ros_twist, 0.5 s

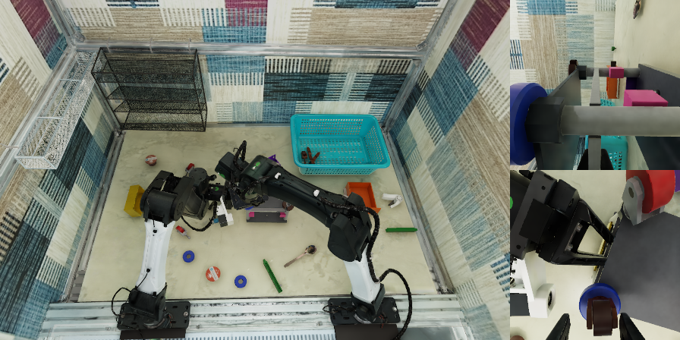R 298 37 149, 28 7 -96, 28 -96 1, 39. L 346 24 81, -18 -98 0, 1 0 -100, 6. Camera -168 33 982, 57 -3 -82, -2 -100 1

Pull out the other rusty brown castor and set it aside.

right_twist: {linear: {x: 0.001, y: -0.001, z: 0.000}, angular: {x: 0.00, y: 0.00, z: 0.00}}
right_gripper: {position: 0.040}
left_twist: {linear: {x: 0.000, y: 0.000, z: 0.000}, angular: {x: 0.00, y: 0.00, z: 0.00}}
left_gripper: {position: 0.000}
